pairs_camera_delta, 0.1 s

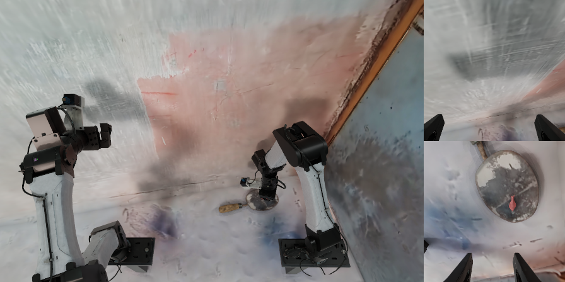R 243 234 1107, 13 61 78, 29 -78 56, 44. L -348 -36 743, 0 -34 94, 100 -2 0, 95. Camera 1190, -1 -57 -82

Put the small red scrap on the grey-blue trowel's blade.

done
